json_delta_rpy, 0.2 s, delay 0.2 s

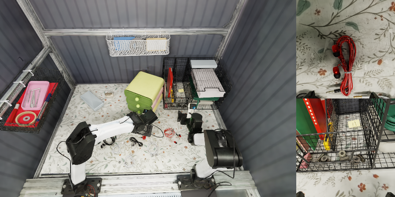R 389 -312 89, 93 1 -37, -3 -99 -10, 90. L 278 -29 73, 33 -9 -94, -26 -96 0, 58. Camera -115 -48 877, 63 -2 -78, -3 -100 0

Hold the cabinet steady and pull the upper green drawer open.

{"left": {"position": {"x": 0.4, "y": 2.2, "z": -22.9}, "rotation": {"roll": 0.2, "pitch": 0.2, "yaw": 0.0}}}
